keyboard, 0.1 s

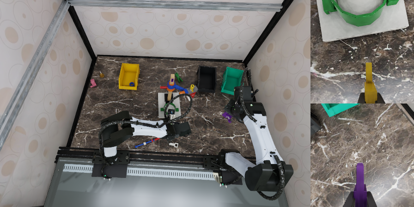R 405 804 379, 23 89 39, 77 8 -63, 14. L 78 927 324, 7 88 46, 99 -1 -14, 12. Camera 978, 0 89 47, 100 0 0

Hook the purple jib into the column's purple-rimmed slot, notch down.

R> a10 r6 s3 i1 q4 x14 L> d4 f8 s1 e1 x12
